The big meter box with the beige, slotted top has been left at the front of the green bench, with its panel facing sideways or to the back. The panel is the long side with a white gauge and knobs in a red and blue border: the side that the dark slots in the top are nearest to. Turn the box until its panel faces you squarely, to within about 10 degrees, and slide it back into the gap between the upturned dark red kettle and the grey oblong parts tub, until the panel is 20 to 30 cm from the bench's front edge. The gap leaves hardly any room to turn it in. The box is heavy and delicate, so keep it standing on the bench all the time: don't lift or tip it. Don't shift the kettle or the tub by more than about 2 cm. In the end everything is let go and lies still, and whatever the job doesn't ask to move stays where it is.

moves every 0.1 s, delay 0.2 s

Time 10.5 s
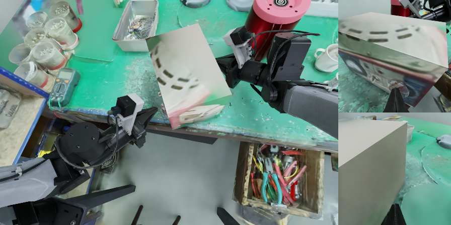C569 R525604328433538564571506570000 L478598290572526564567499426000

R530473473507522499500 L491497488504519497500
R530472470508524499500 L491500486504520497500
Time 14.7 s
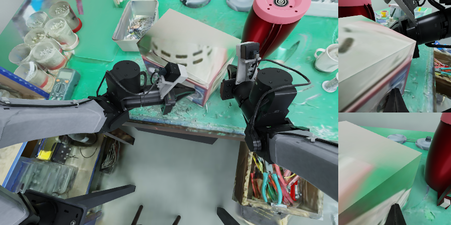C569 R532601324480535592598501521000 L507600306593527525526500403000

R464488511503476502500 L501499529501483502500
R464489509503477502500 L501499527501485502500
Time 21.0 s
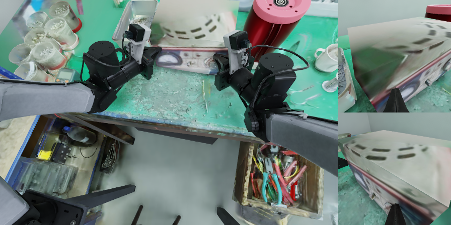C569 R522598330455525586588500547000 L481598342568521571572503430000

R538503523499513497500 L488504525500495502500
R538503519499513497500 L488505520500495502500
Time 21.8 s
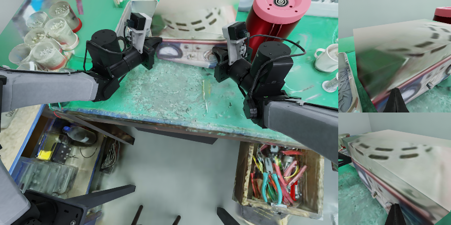C569 R522598337453525585588500548000 L482597351567520572573503431000

R540501514500515497500 L487507512499496502500
R540501512500515497500 L487507510499496502500
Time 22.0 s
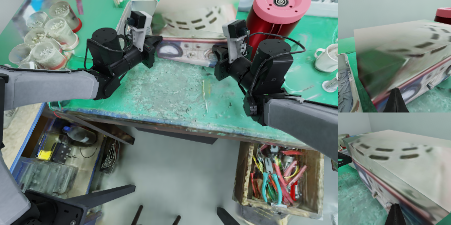C569 R523598338453525585587500549000 L482597352567519572573503431000

R540501512500515497500 L487507509499496502500
R540501512500515497500 L487507509499496502500
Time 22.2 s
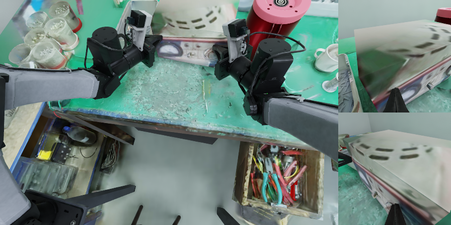C569 R523598338453525585587500548000 L482597352567520572573503431000

R540501512500515497500 L487507509499496502500
R540501512500515497500 L487507509499496502500
R540501512500515497500 L487507509499496502500
R541501513500515497500 L487507509499496502500
R543501515500515497500 L487507509499496502500
R546501517500515497500 L487507509499496502500
R548501519500515497500 L487507509499496502500
R548501518500515497500 L487507509499496502500
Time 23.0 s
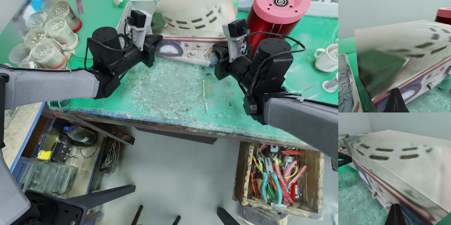C569 R523598338453525585587500549000 L482597352567520572573503432000

R549501518500516497500 L488508507499497502500
R550500518501516497500 L490507506499497502500
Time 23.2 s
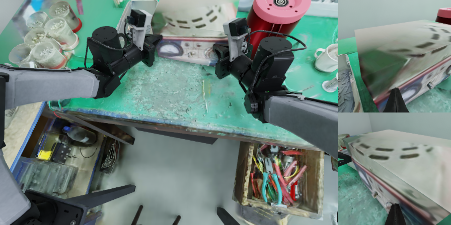C569 R523598339452525584587501550000 L481597353566519572573503432000

R551500518501517497500 L492506504499497502500
R552500519501517496500 L494505503
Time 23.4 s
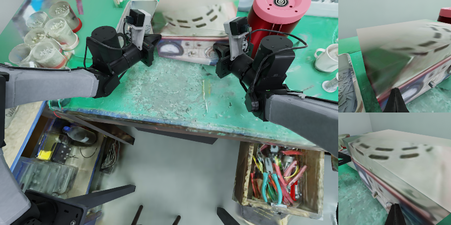C569 R523598340451525584586501550000 L480597354566520573574503433000

R553500519501517496500 L495505502
R553500518500518496500 L497504501
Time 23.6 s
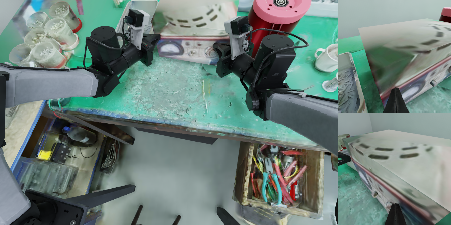C569 R524599341450525583586501551000 L479597354565520573575503433000

R551500517500518496500 L499504500
R551500516500518496500 L500503499
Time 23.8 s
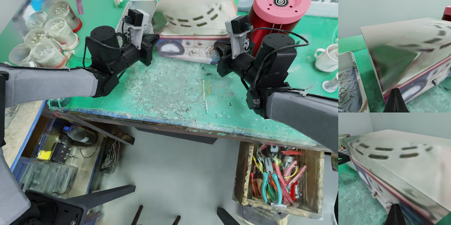C569 R524599341450525583586501551000 L479598355564520574575503434000

R550500515501518496500 L500503499
R550500515501518496500 L500502499
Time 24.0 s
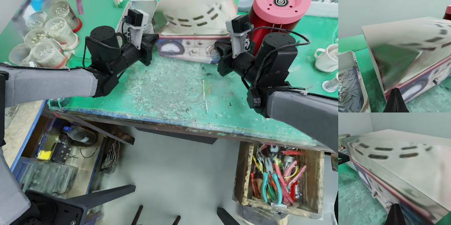C569 R524599341450525583586501551000 L478598355564521574576503435000

R550500515501518496500 L501502499
R550500515501518496500 L501502498
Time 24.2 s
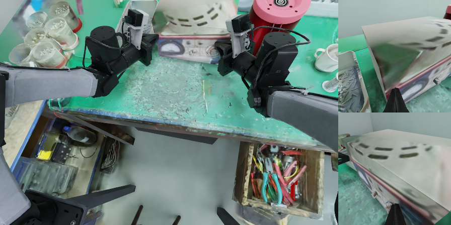C569 R524599341450525583586501551000 L478598355563521574576503435000

R550500515501518497500 L501502499
R550500515501518497500 L501502499
R550500515501518497500 L501502499
R550500515501518497500 L501502499
R550500515501518497500 L501502499
R535500510501513498500 L500500499499501499500
R520500505500507499500 L500499499498500498500
R507500500500502500500 L499498499497500497500
R507500500 L499498499498500497500
R506493488500502500530 L496491487498500497530
R505486476500502500530 L493483476498500497530
R506483472500503500521 L490480473499500497521
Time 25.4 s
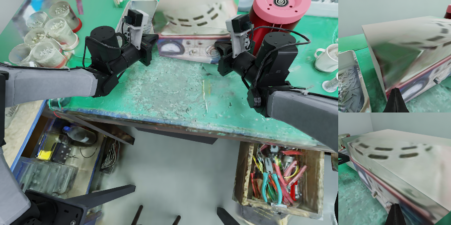C569 R524599341449525582585502552004 L478598355564521574575503434005

R509466470503506499540 L491461467502500496540
R509453470506506499540 L495447463505502494540
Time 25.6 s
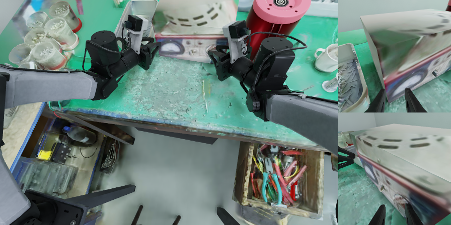C569 R522602337447528580584504554029 L476602352562526574576502435030

R508452468506506499522 L496446460505503494521
R507460473506506499500 L501453465504503494500
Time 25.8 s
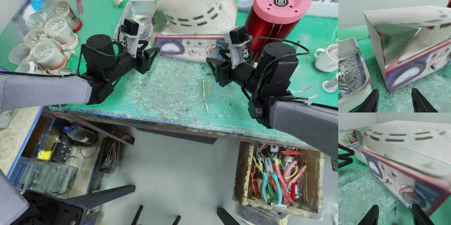C569 R522599331447529579584505555068 L472599347560527575578502437069

R508469477504506499521 L502462468503503495521
R509477480503506499521 L504470470502504496521
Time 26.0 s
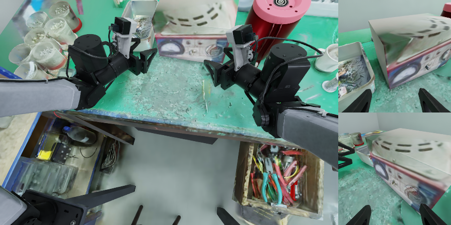C569 R522592326446527580583503555069 L470593344560524576578502438070

R509480482502506499511 L506475469501505496511
R510480484502507499500 L508476471501505496500
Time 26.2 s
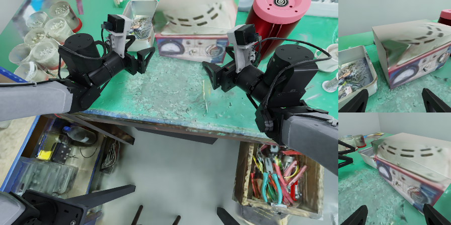C569 R521591324446526580583503555084 L469591342559523577579502438085

R509481486502506499500 L509476472501505496500
R510483486502506500500 L509477474501505496500
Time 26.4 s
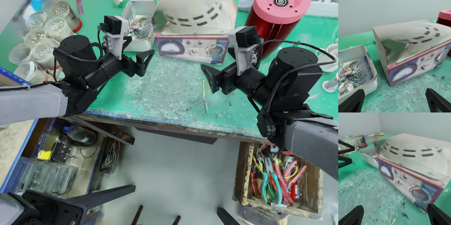C569 R521589321446526580583503555090 L468590339559524577579502438090

R510486487501506500500 L509477475501505496500
R510487487501506499500 L508478476501505496500
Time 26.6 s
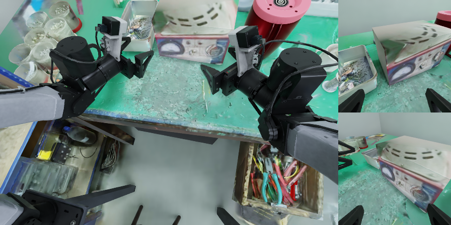C569 R521587320446525580583502555090 L468589338559524577579502438090

R510485488501506499500 L508479475501505496500
R510486489501507499500 L509480476501505496500
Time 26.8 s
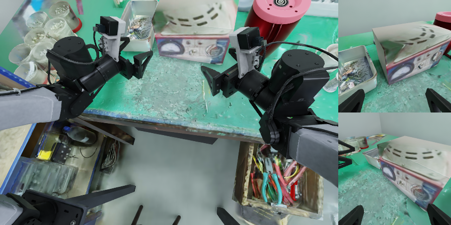C569 R521587318446526580583502555090 L467588337559524577579502438090

R510489491501507499500 L510481479501505496500
R510493493500506500500 L511482481501505496500
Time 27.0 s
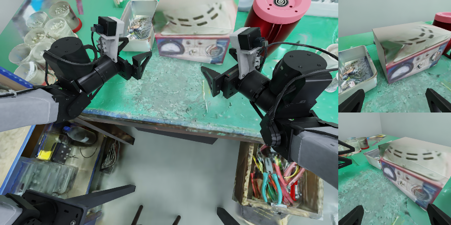C569 R521586318446525580583502555090 L467587336559524577579502438090

R511495494499506500500 L511484482501505496500
R511494495500506500500 L511483482501505496500
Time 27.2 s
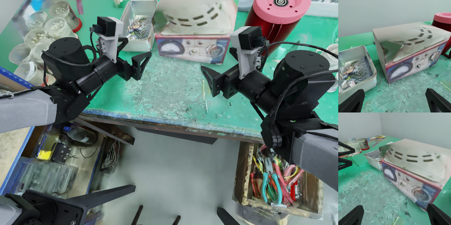C569 R520585317446524581583501555090 L467587335559524577579502438090

R511494495500506500500 L511483483502505496500
R511494496500506500500 L510483485502504496500
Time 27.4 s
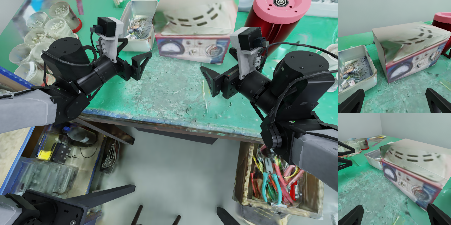C569 R520585317447525581584501555090 L467587335560524577579502438090

R509494498500505500500 L506488491502503497500
R506498500499503500500 L503495496
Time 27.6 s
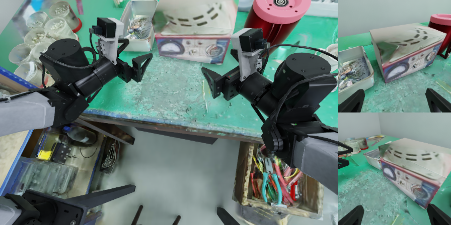C569 R521584316449525582585501553090 L469584332561522576577501437090

R504502500
R502505500
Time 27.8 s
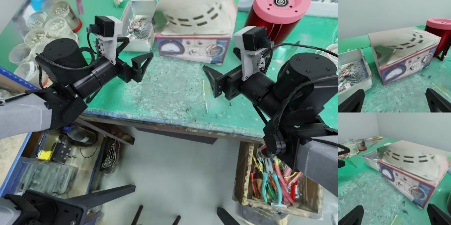C569 R522583316450524583586500552090 L469583331562522576577501437090

R500504500 L501498500
R500503500 L502498500
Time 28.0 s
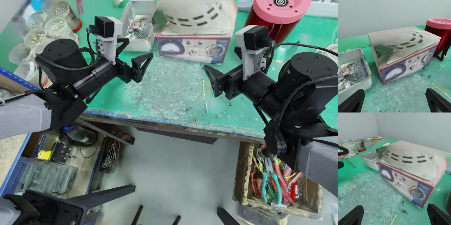C569 R522583316451524583586500551090 L469583331562522576577501437090

L501498500
hold
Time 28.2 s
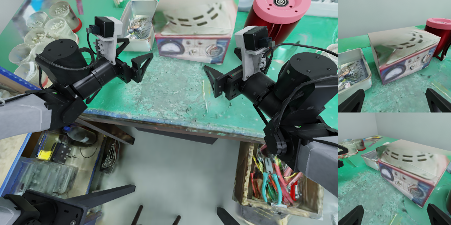C569 R522583315451525583586501551090 L469583331562521575577501436090

hold
hold
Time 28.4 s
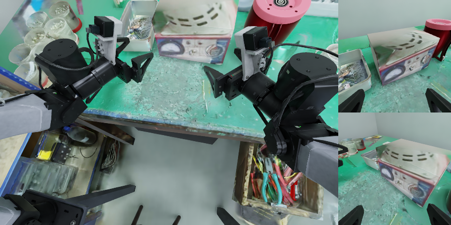C569 R522583315451525583586501551090 L469582331563521575577501436090

hold
L499502501
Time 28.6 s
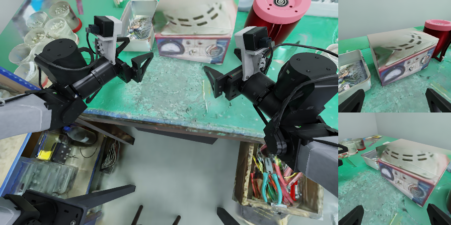C569 R522583315451525583586501551090 L470582331563520575577501436090

hold
L499502501
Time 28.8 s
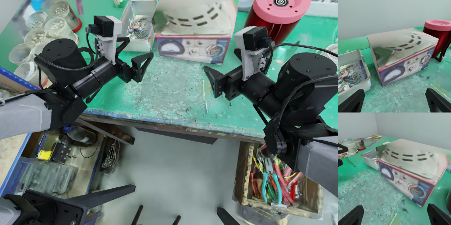C569 R522583315451525583586501551090 L470582331563520575576501436090

L499502500
hold
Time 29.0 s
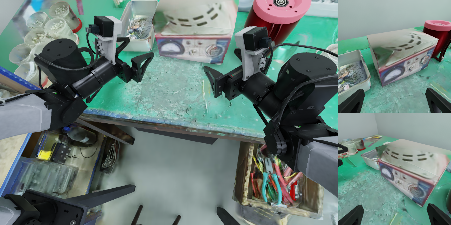C569 R522583315451525583586501551090 L470582331563520575576501436090

hold
hold
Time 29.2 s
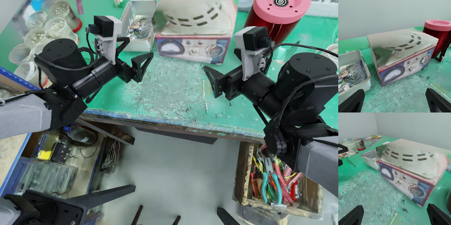C569 R522583315451525583586501551090 L470582331563520575576501436090

hold
hold
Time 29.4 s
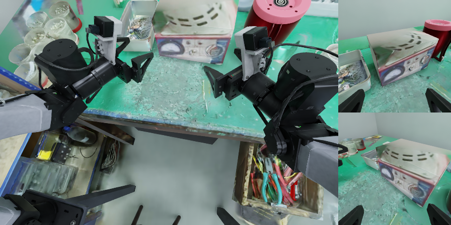C569 R522583315451525583586501551090 L470582331563520575576500436090

hold
hold
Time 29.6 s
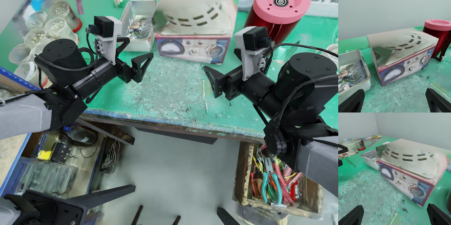C569 R522583315451525583586501551090 L470582331563521575576500436090

hold
hold
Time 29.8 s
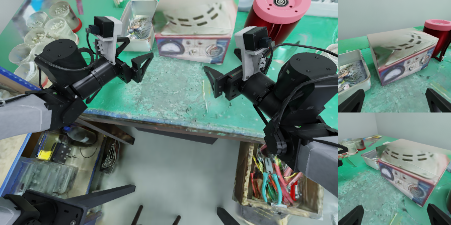C569 R522583315451525583586501551090 L470582331563521575576500436090

done
